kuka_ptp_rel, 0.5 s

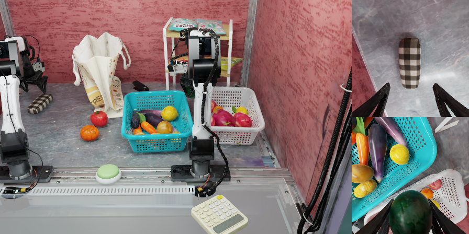R joints 0 92 82 -68 -5 -59, 330 -289 166, 21 7 -98, 85 -51 14, 64. L joints 15 132 120 -67 6 24, 484 411 95, 22 -5 -98, -18 -98 1, 84. Camera -861 -207 761, 86 -1 -52, -1 -100 0

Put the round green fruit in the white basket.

R: PTP_REL {A1 -8.92, A2 6.05, A3 6.48, A4 0.86, A5 -0.32, A6 -16.30}
R: GRIP(58.6)
